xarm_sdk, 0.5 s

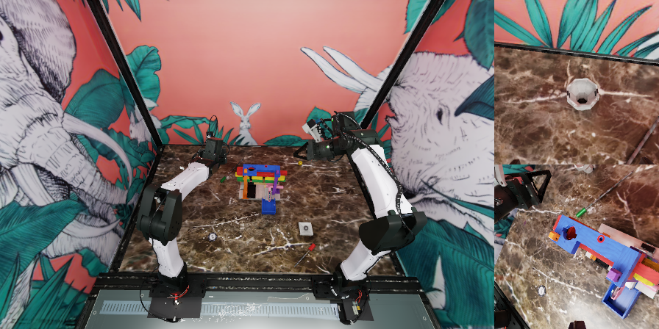R 377 -132 329, 32 71 -62, 42 -70 -58, 0. L 511 211 181, 81 14 -57, 17 -99 -1, 75. Camera -129 56 874, 64 -1 -77, 1 -100 1
right.set_servo_cartesian([376.8, -132.4, 329.1, -137.0, -31.6, 5.3])
right.set_gripper_position(0)
left.set_servo_cartesian([511.2, 211.3, 181.2, -179.1, -55.2, 8.9])
left.set_gripper_position(652)

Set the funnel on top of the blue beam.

right.set_servo_cartesian([376.8, -132.3, 329.1, -137.0, -31.6, 5.3])
left.set_servo_cartesian([545.9, 209.5, 121.8, -180.3, -59.5, 12.0])
left.set_gripper_position(662)
